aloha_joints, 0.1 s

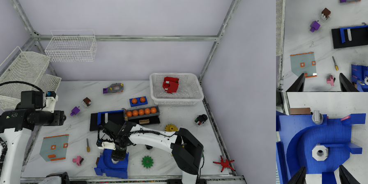R joints 63 104 79 -52 -13 -18, 141 54 85, -10 28 -95, 98 -12 -14, 56. L joints 6 64 80 -75 3 5, 251 323 267, 51 0 -86, 0 -100 0, 58. Camera -120 -41 891, 65 -2 -76, -2 -100 1
[0.109, 1.124, 1.399, -1.311, 0.055, 0.085, 0.62, 1.093, 1.820, 1.370, -0.911, -0.222, -0.312, 0.60]

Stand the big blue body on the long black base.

[0.109, 1.124, 1.399, -1.311, 0.055, 0.085, 0.61, 1.104, 1.843, 1.343, -0.867, -0.221, -0.295, 0.60]
